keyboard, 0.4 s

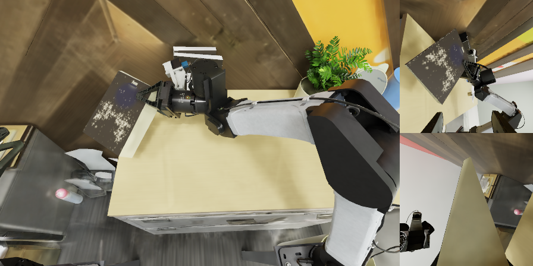R -129 393 339, -97 17 20, 23 92 32, 40. L -342 328 175, 68 11 73, 22 -97 -6, 52. Camera 558, 3 85 52, 100 -4 0

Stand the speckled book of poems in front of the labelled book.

R> d47 r2 w23 i9 q4 l6 x40 L> a16 r22 w11 i6 j10 x1
